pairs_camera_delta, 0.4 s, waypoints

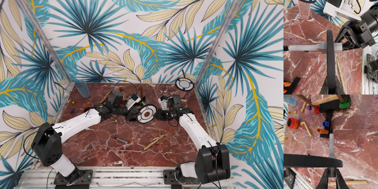R 88 137 844, -58 19 79, 81 16 56, 14. L -16 111 797, 84 19 51, 38 47 -80, 9. Camera 911, 2 -63 -78

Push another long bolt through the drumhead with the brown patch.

R: position x=+3 y=+2 z=-4 rotation rx=-1.4 ry=+1.2 rz=+1.0 grip=+16 | L: position x=+0 y=+0 z=+0 rotation rx=+0.0 ry=+0.1 rz=+0.0 grip=-9
